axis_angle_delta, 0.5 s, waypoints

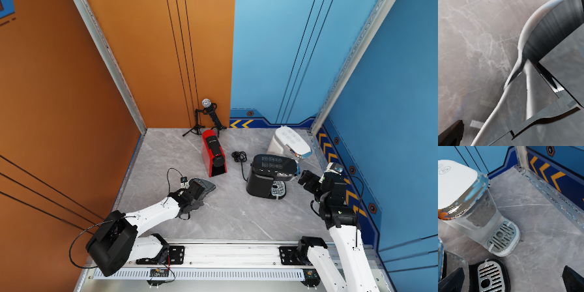R 258 -354 208, 82 -22 -53, -42 -87 -27, 95. L 233 208 28, 48 11 -87, 22 -97 0, 95. Camera -123 45 896, 63 1 -78, 1 -100 -1

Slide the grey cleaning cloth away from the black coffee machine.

left position: 0.4 7.8 -0.2; rotation: 0.13 0.45 -0.88 0.2
